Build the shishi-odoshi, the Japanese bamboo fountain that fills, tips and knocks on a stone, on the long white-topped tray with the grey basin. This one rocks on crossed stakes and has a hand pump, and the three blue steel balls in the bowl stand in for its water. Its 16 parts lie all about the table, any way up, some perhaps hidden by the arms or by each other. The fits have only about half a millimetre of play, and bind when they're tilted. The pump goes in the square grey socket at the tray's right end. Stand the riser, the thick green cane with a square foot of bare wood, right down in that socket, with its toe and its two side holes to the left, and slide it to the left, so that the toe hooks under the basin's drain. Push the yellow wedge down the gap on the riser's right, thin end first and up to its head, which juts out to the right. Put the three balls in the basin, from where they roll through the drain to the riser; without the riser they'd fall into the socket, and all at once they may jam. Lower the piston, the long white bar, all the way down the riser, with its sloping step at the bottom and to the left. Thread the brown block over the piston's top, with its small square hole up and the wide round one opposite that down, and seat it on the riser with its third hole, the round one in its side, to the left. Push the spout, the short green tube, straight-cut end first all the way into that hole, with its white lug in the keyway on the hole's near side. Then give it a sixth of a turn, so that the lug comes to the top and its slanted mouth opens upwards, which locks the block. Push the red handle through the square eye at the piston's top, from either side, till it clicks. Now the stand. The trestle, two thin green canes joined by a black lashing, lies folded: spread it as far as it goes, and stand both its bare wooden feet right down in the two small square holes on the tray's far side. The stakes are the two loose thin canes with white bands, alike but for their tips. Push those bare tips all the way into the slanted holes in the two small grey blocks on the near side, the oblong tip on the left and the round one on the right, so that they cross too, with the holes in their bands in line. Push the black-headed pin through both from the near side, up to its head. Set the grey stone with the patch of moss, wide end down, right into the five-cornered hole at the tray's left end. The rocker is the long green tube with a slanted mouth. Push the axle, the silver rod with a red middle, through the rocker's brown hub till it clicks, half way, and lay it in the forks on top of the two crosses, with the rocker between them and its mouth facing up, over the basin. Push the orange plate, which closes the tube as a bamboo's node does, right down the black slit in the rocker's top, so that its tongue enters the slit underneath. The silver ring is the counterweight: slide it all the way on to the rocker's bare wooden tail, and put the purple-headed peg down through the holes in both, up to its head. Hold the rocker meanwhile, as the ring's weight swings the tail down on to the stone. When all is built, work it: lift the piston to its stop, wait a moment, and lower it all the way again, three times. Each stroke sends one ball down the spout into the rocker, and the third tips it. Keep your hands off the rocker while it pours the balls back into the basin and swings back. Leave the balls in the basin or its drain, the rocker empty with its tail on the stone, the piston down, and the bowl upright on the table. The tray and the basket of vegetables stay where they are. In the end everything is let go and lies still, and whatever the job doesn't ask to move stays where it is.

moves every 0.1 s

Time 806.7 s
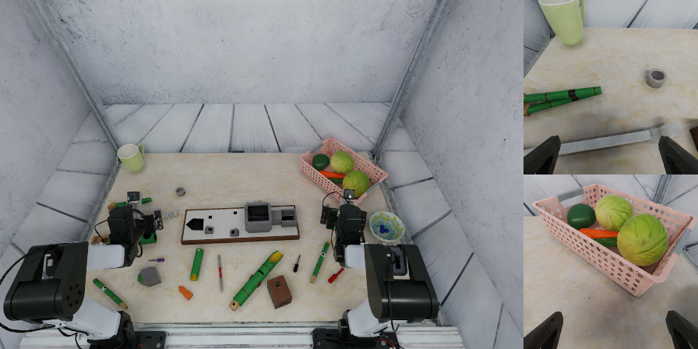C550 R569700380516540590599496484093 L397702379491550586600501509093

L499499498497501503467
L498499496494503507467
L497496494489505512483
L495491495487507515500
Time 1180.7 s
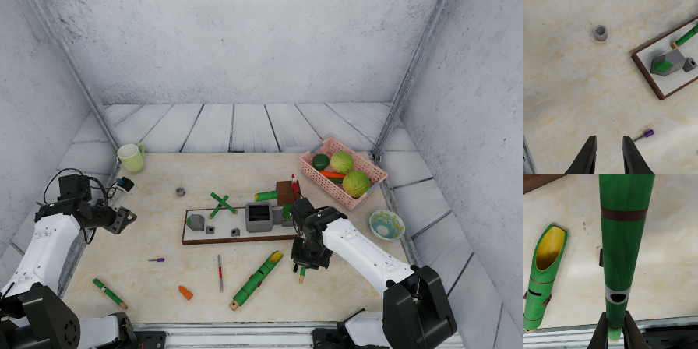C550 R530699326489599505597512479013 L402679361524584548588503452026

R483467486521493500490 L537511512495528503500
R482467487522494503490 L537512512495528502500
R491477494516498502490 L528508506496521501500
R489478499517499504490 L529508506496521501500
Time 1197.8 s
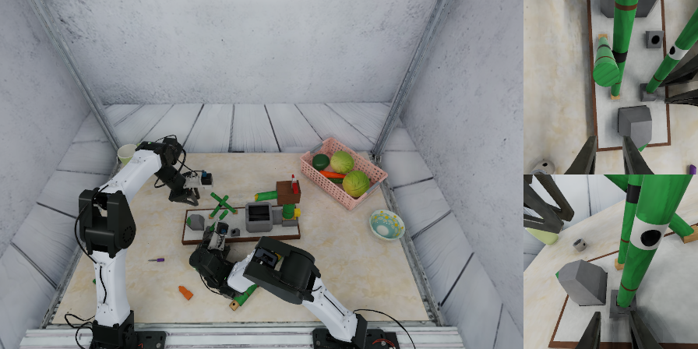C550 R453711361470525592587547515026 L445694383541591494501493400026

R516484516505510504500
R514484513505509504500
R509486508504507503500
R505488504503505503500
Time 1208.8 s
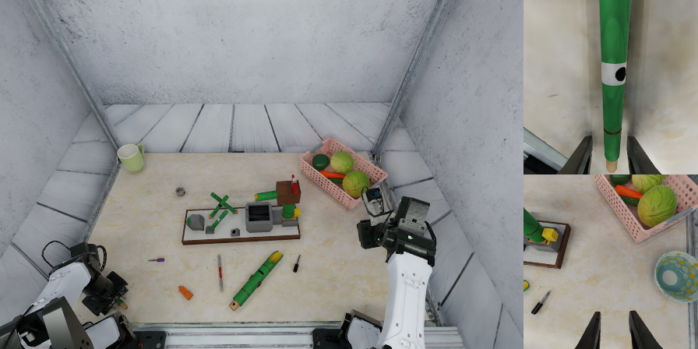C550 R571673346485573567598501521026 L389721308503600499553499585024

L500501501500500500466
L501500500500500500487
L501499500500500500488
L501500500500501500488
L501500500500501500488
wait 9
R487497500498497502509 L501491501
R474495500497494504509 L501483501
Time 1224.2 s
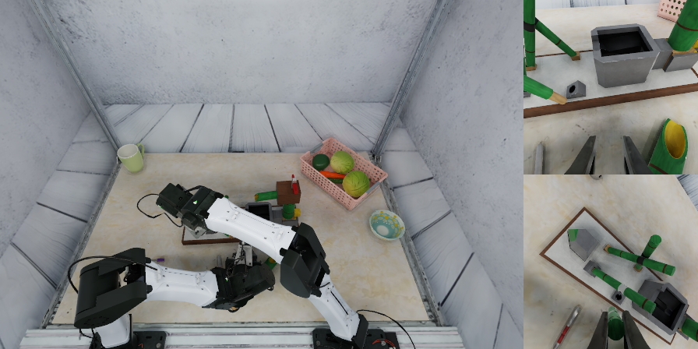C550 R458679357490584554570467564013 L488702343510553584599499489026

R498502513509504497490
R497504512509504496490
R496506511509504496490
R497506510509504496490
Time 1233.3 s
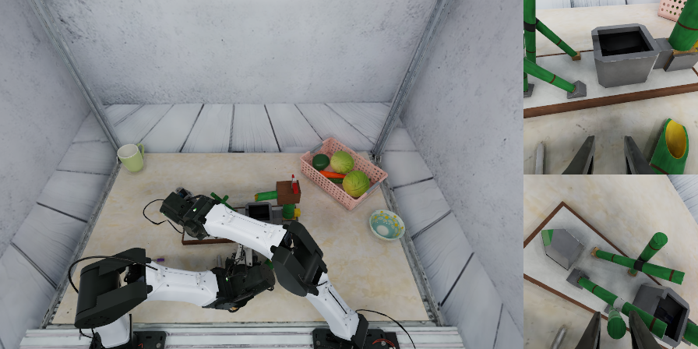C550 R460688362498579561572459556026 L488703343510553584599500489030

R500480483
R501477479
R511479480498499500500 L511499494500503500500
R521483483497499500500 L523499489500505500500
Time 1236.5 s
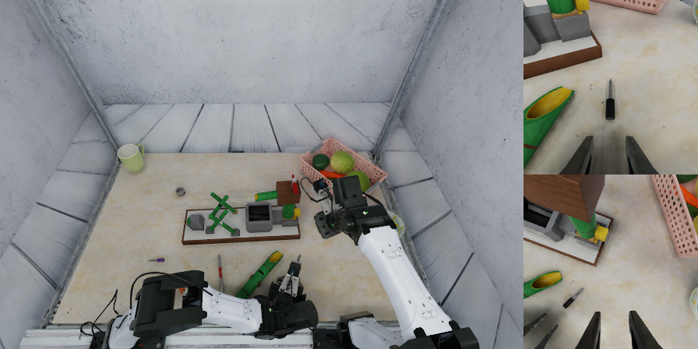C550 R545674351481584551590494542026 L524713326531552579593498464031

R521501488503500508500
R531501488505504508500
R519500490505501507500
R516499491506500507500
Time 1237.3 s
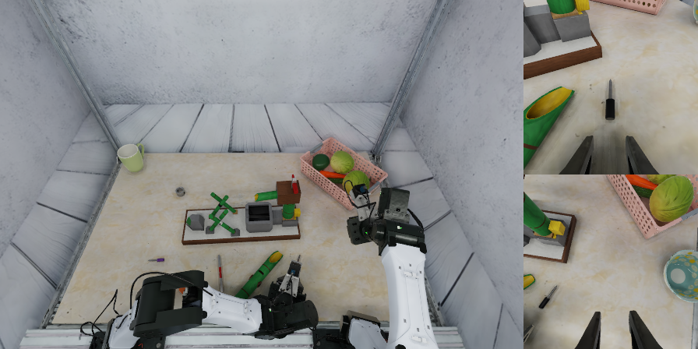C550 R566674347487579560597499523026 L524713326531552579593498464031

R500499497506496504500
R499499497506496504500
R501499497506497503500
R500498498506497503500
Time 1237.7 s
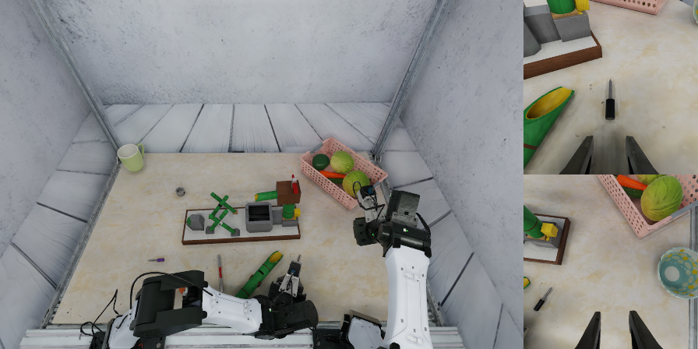C550 R570674347488577562598500520026 L524713326531552579593498464031

R499499498506496503500
R498499498506496503500
R498499498506497503500
R497499498506496503500
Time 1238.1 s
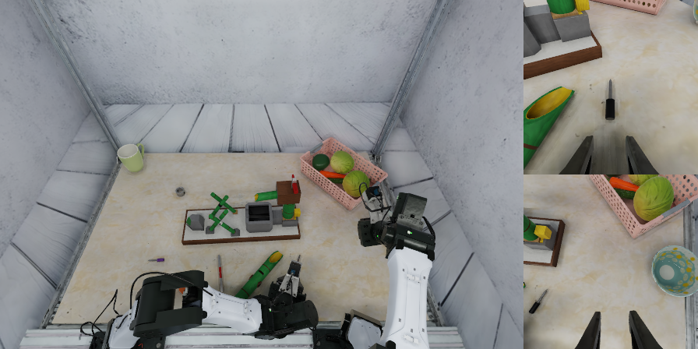C550 R573674346489576564599500517026 L524713326531552579593498464031

R495498499505496503500
R492499499504495502500
R489499500504494502500
R489499500504494502500
R490499499504494502500
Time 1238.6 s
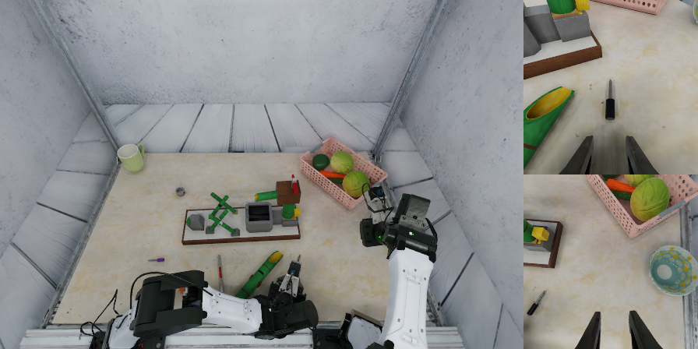C550 R574674346489575565599500516026 L524713326531552579593498464031

R490500499504494502500
R491500499503495502500
R494499500502497501500
R497499501
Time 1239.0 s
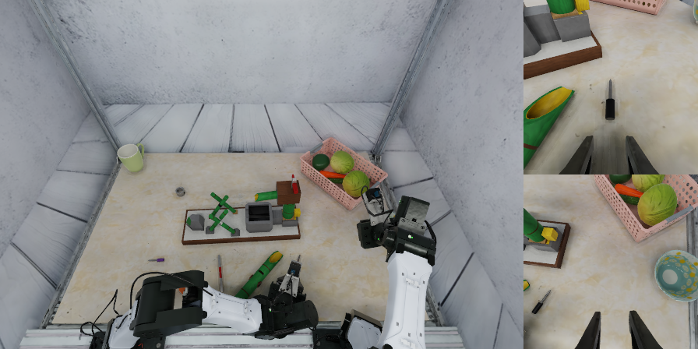C550 R571673346485573566598501521026 L524713326531552579593498464031

hold
hold
hold
hold
L502505508
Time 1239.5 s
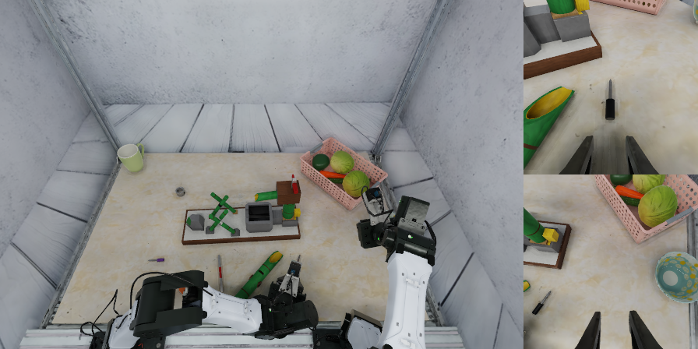C550 R571673346485573567598501521026 L524713326531552579593498464031

L504509514
L504509514
L504508516
L504505516
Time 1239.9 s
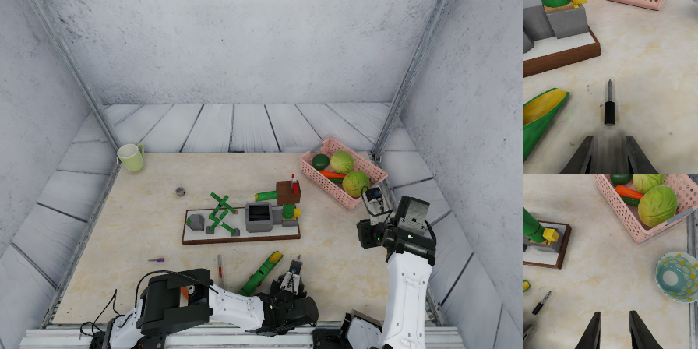C550 R571673346485573567598501521026 L525716328531553579593498464031

L506504515
L505505514
L503505512
L502503509
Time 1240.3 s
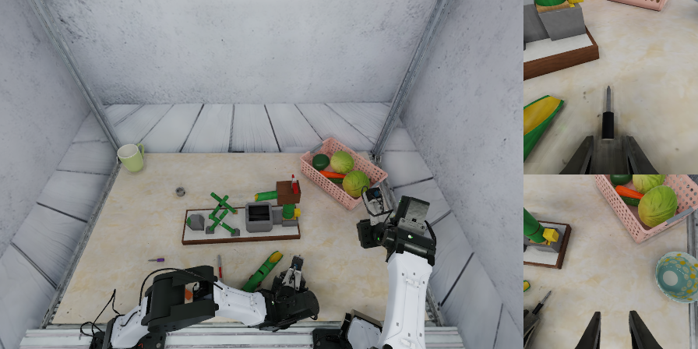C550 R571673346485573567598501521026 L526718332532552579593498464031

L502503509
L503503510
L503504512
L501503510
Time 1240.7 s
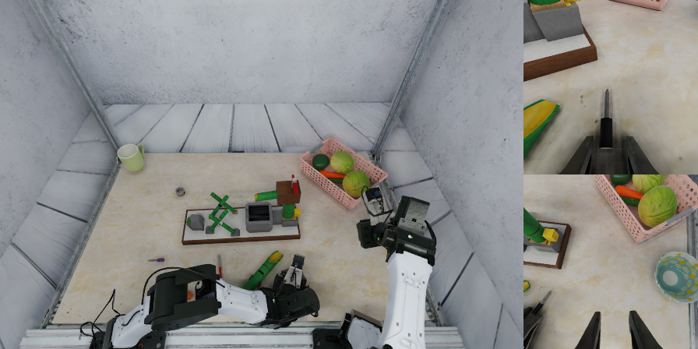C550 R571673346485573567598501521026 L528718333532552579593498464031

L500502507
L499501505
L499501504
L499501504
L499501504
L499501504
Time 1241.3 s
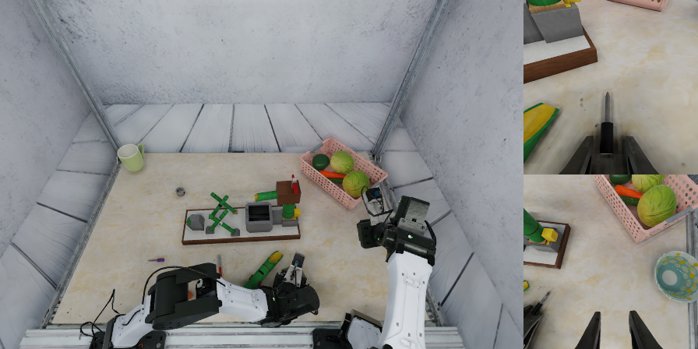C550 R572673346485573567598501521026 L528719334532552579593498464031

L499501503
L499501501
hold
hold
hold
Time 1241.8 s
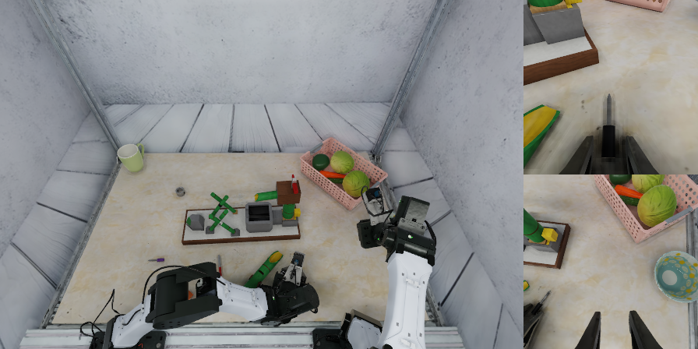C550 R572673346485573567598501521026 L528719335532552579593498464031

L499501500500500501469
L499501500500500500469
L500501500500500500488
L500501500500500500490
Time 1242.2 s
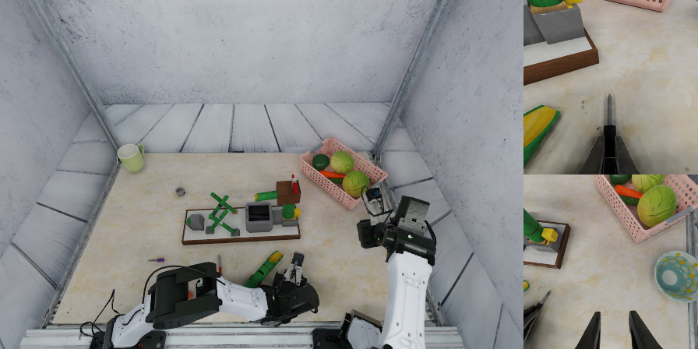C550 R572673346485573567598501521026 L528719335532552579593498464011

L499501500500500500490
L499501499500500501490
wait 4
R487505499501500505500 L499493500
R475510499502501510500 L499484500
R464514500503501516500 L492477500500499500490
R461512503504502519500 L486470501500498499490
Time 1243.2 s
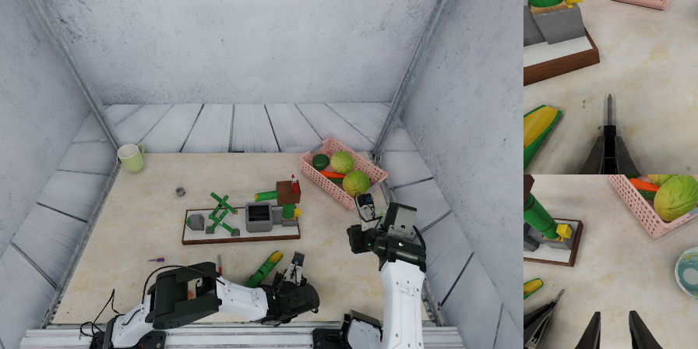C550 R563679344478572566597509522026 L527718335530553579593500464011

R464508507504503519500 L483466501500497498490
R463506508504502521500 L475463503500495497490
R461505509504502522500 L466465506500492496490
R463505508503502521500 L462470507500491497490
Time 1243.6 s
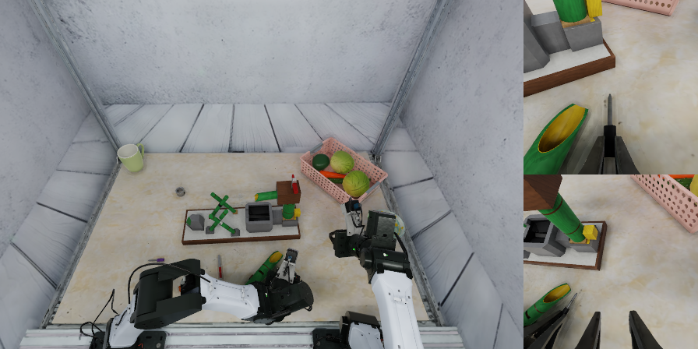C550 R551684344466568565594526522026 L520712335528555579594500466011

R463504508502501521500 L457472508501490497490
R464502509502502521500 L455473507501490497490
R464502509501501521500 L452474507502489497490
R463502508500501521500 L452472508502488496490
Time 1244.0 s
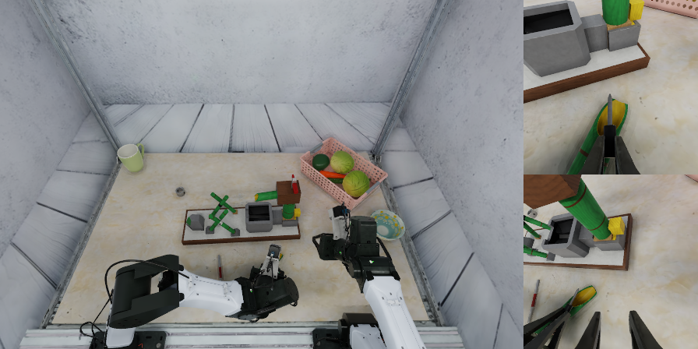C550 R539689343454563563588543521026 L507708336521556580596501474011

R463501509500500522500 L452472508503488496490
R463501509499500521500 L451474508503488496490
R464501509498500521500 L450475507503488497490
R463500510497500521500 L450476507503487497490
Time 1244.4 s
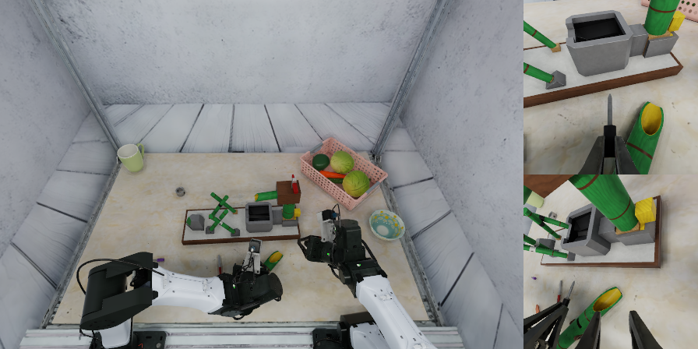C550 R528694343443557558578559519026 L493704337514556582598500483011

R464500509497500521500 L450477507503487497490
R462499509497499521500 L449477508503487498490
R461498509496499522500 L447478508503487498490
R463496509496499520500 L451480507504488499490
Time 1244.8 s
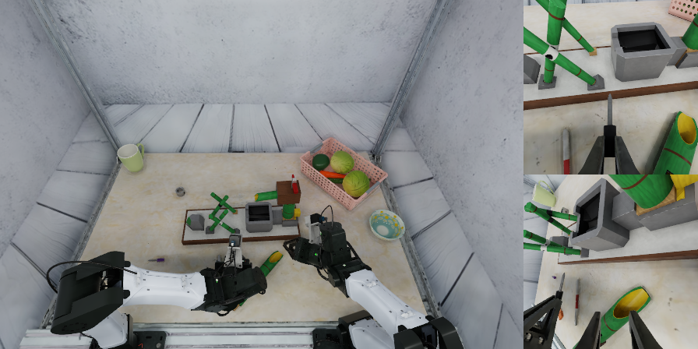C550 R517700343433553552567573513026 L479699339506556583600499493011

R465495509496499520500 L458482509504489499490
R468493509497500518500 L466485510504491499490
R471493508498500517500 L472487511503493499490
R475492507499500515500 L476488509503494499490
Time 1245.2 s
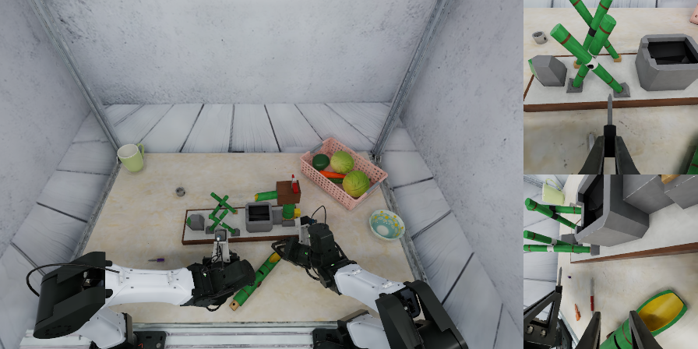C550 R508702343426547547557582506026 L470697342499555584600499501011

R482490507501500512500 L483488506503496499490
R485490507501499510500 L487489506503497500490
R487491505501499509500 L490491506503498500490
R487494504500499508500 L490491507503498500490
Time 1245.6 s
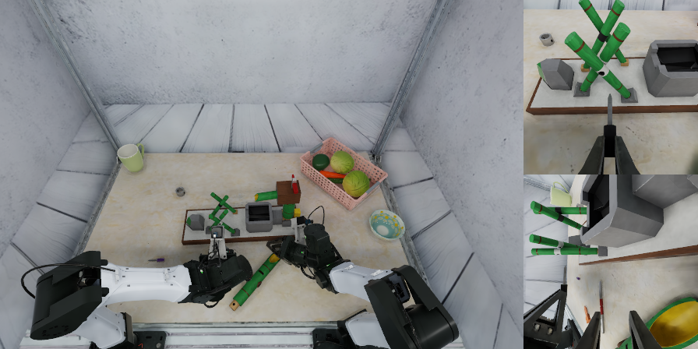C550 R505702344423543547551586504026 L468697344497555584600499503011

R486495503500498507500 L492491507503499499490
R487495503500498507500 L493491507503499499490
R487495503500498507500 L494490507503499498490
R489494503500499506500 L495490505502499498490
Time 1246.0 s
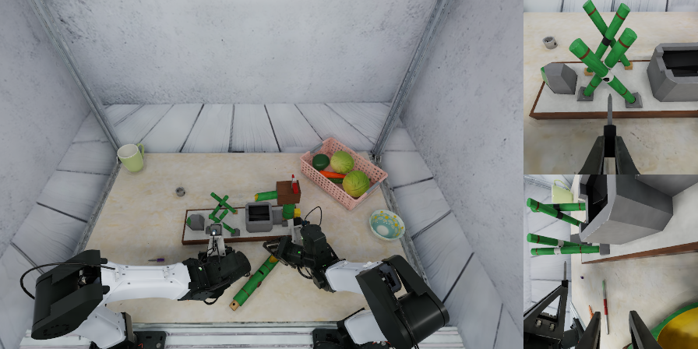C550 R501704344421541544547588501026 L466696346496554584600501505011

R492492503501499505500 L496491503502499497490
R494492503502499504500 L497491501502500497490
R496492504503499503500 L498491501502500497490
R496493504503499503500 L497492501502500497490
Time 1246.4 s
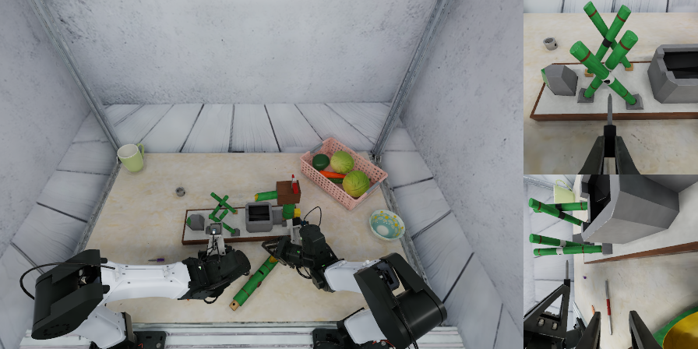C550 R501703344420540544545589501026 L466696347496554584600501505011

R496494503503499502500 L497492501502500497490
R496494503502499502500 L497492500502500497490
R497495502 L499495500
R497496502
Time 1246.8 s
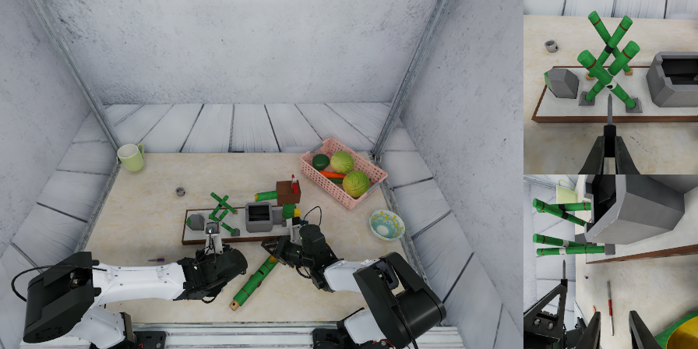C550 R500702345419539544544590502026 L466694347497552585600498504011

R498497502
R498497502
R499497502
R499497502
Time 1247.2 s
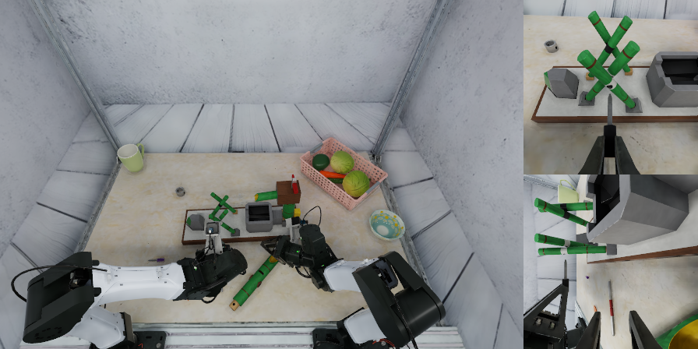C550 R500702345419538544544590502026 L466694347497552585600498504011

R499498502
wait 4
L500500502500499501490
L499500504501499501490
L499500504
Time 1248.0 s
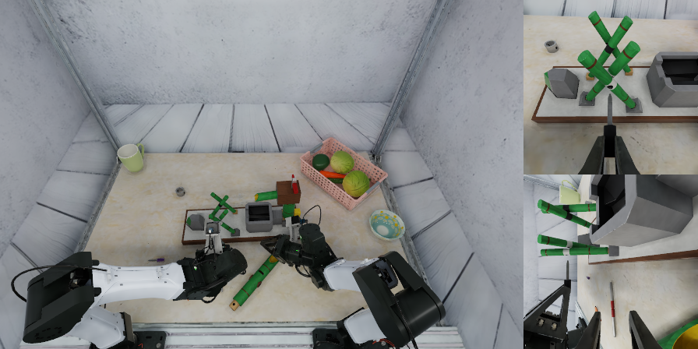C550 R500702345419538544543590503026 L465694347497552585600498505011

L500500503
L500501503
L500501504
L499501506
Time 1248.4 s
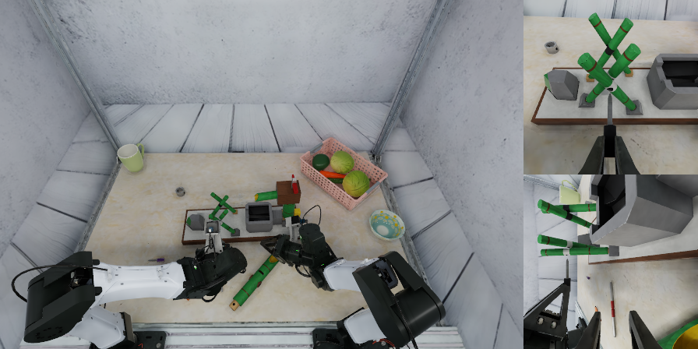C550 R500701345419538544543590503026 L465694348497552585600498505011

L500501507
L500500506
L502500505
L502500503
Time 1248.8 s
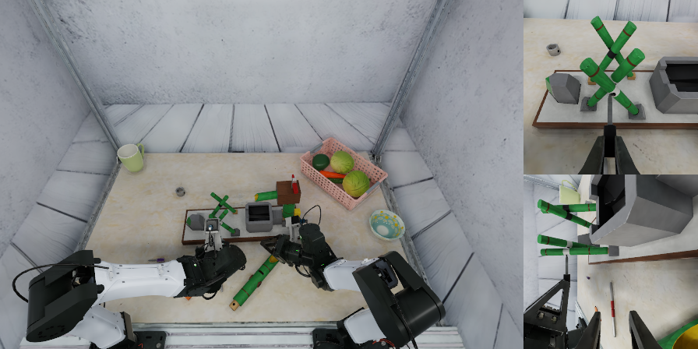C550 R499702345419538544543590503026 L465694349496551586600499506011

L502501502
L502501502
L502501501
L502501501
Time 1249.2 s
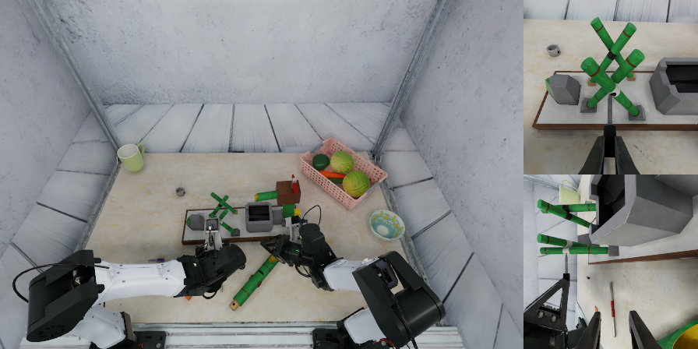C550 R500702345419538544543590503026 L465694350496551586600499506011

L502500501
L502500501
L502499501
L502499501
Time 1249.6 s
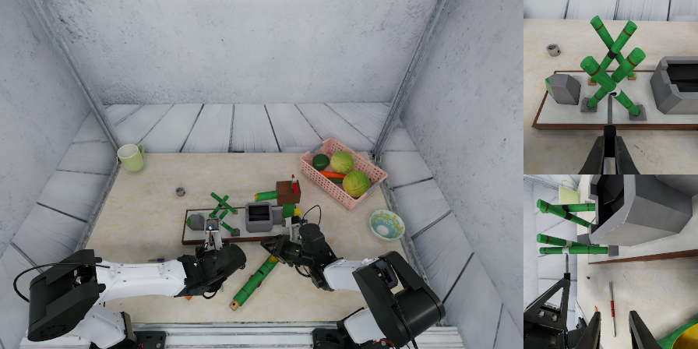C550 R500702345419538544543590503026 L465694350496552586600499506011

L502499501
L502498500
L502498500
L502498500
hold
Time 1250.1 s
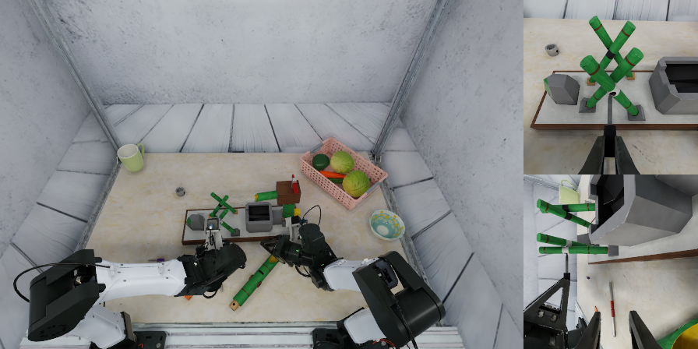C550 R500702345419538544543590503026 L465694350496552585600499505011

hold
hold
hold
hold
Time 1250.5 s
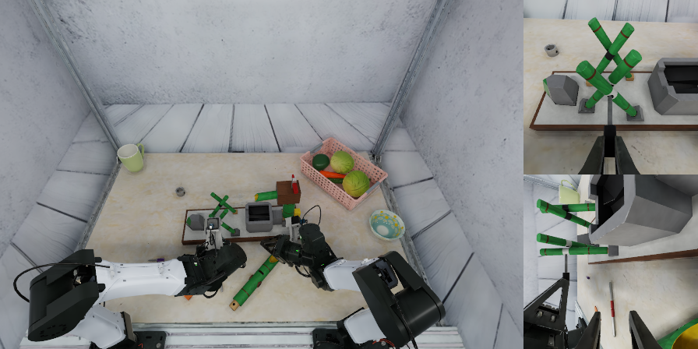C550 R500702345419538544543590503026 L465694350496552586600498505011

hold
L499501501
L498501502501499501490
L498501505
L498500507
L498498511
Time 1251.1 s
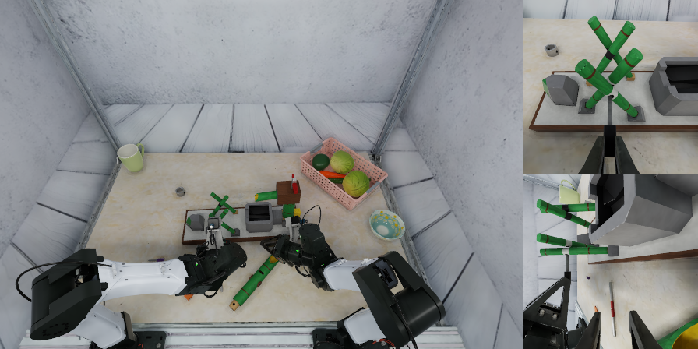C550 R500702345419538544543590503026 L465694351496552586600499505011

L498497514
L497498518
L497498519
L497498515
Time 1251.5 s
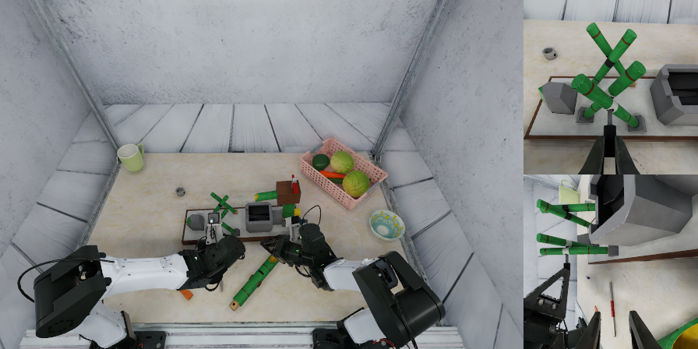C550 R500702345419538544543590503026 L465694355496552585600498506011

L498498513
L498498512
L497497511502499500490
L496496509502498500490
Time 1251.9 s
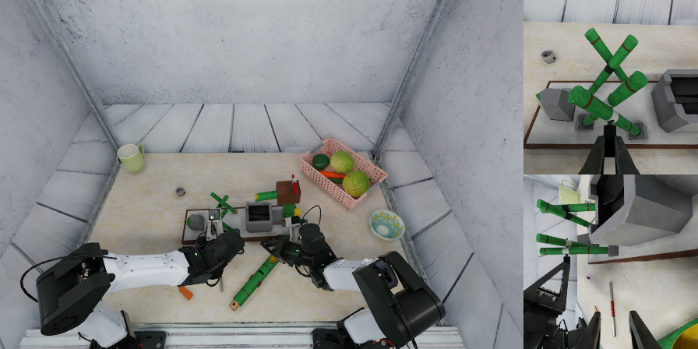C550 R500702345419538544543590503026 L465694358496552586600499505011

L496495507502498500490
L496495507503497500490
L496495507503498500490
L496495506503498500490
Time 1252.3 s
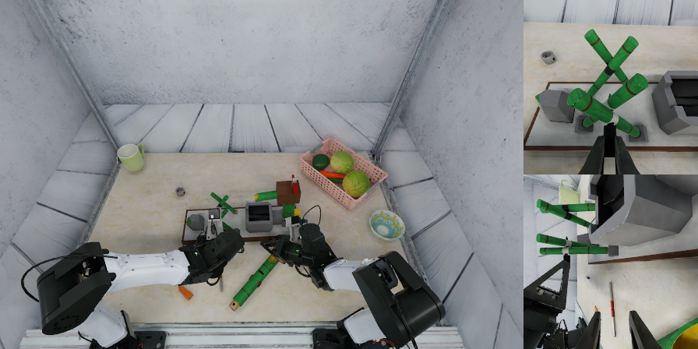C550 R500702345419538544543590503026 L465694358496552586600499506011

L497497503502499500490
L498499501501500500490
L499500500
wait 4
L499500500500500500514
L499500500500500500514
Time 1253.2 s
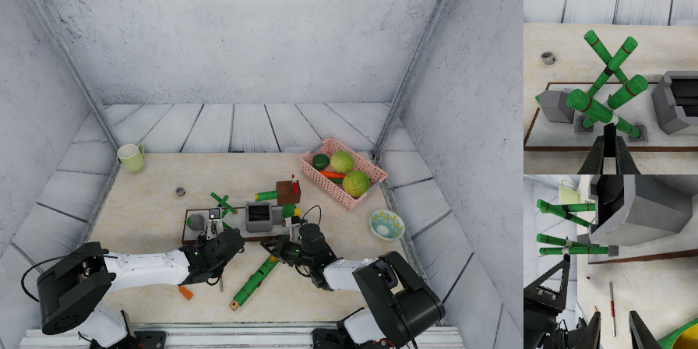C550 R500702345419538544543590503026 L465694359496551586600499505018

L499500500500500500512
L498501500
L497502499
L497502499
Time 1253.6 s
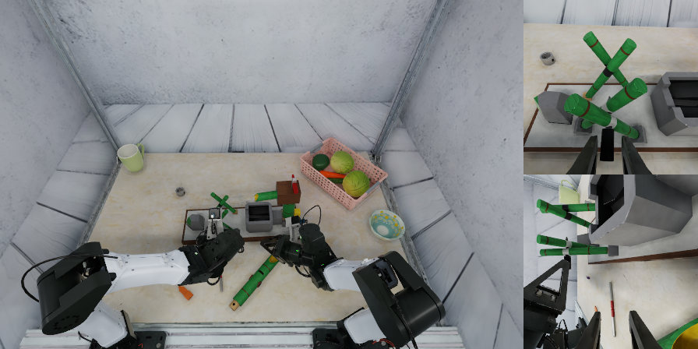C550 R500702345419538544543590503026 L465694359496551586600499505024

L497502499
hold
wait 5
L501495491
L502490483
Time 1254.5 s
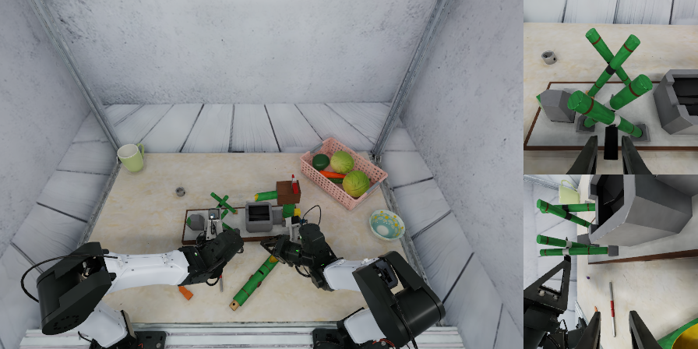C550 R500702345419538544543590503026 L464694358495552585600500505024

L503486476
L505483473
L505489474499502500500
L506494477498504500500
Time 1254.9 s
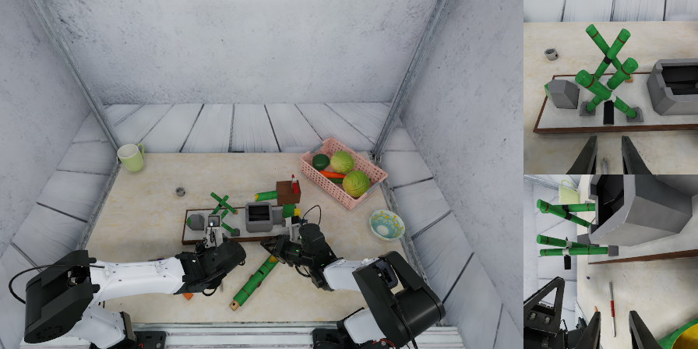C550 R500702345419538544543590503026 L466691350497553585600501502024

L509501473496509499500
L512508468494514500500
L515516461492519501500
L518520458491522501500
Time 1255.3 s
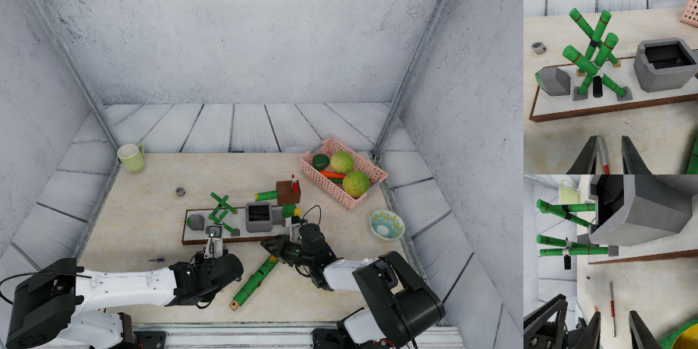C550 R500702345419538544543590503026 L468693342506556583600501492024

L516515468492518501500
L518513468492518500500
L521513466492520499500
L519512469494517499500
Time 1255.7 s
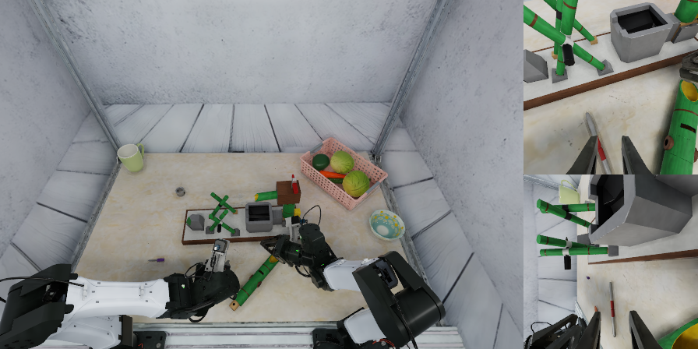C550 R500702345419538544543590503026 L472699331521563575596503471024

L519513466493519500500
L520513466493520500500
L518510469494518499500
L517510470494517499500
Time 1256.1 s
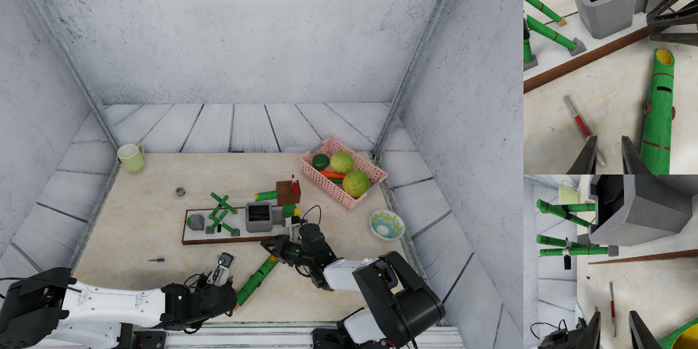C550 R500702345419538544543590503026 L475703322531568567590503456024

L517508473494515498500
L517507474495514498500
L516506477495513498500
L513503482496510498500
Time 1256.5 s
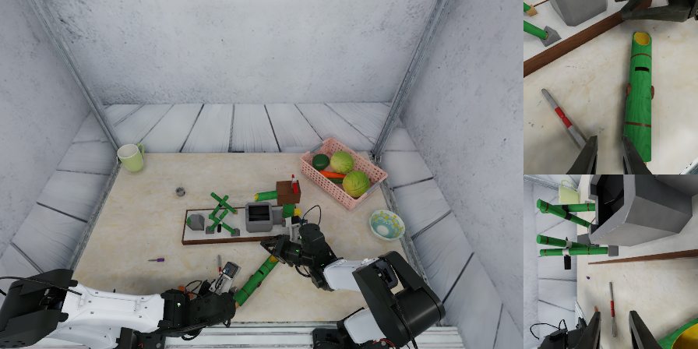C550 R500702345419538544543590503026 L478706316538571560584502445024

L512503484497508498500
L511503485497508498500
L510503485497508499500
L509504486497507499500
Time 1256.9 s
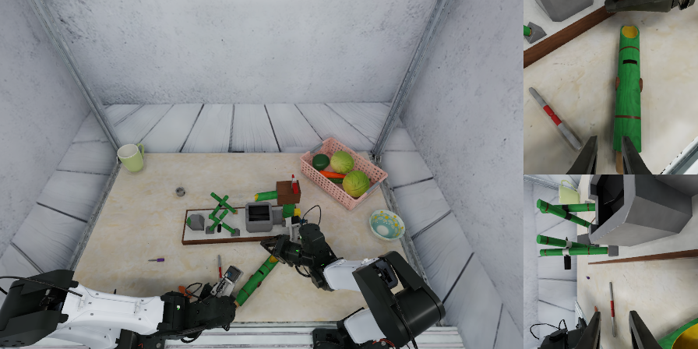C550 R500702345419538544543590503026 L479707313541572556580501441024

L509504486497507499500
L509504485497507499500
L508504488497506499500
L508503490498505499500
